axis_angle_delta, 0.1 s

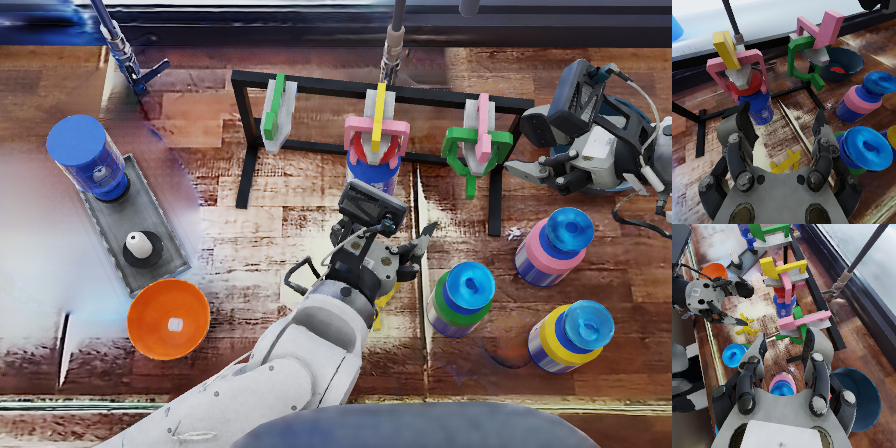R 526 -190 254, 35 77 -53, 91 -41 0, 50. L 482 -58 167, 85 -45 -28, -47 -88 -1, 79. Camera 166 20 893, 38 0 -92, 0 -100 0

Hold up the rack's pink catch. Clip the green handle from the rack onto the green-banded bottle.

right position: 0.0 0.0 0.0; rotation: 0.83 -0.28 0.47 0.1; gripper: 5.0
left position: 0.4 -2.3 0.0; rotation: 0.29 0.67 -0.69 2.2; gripper: 7.9
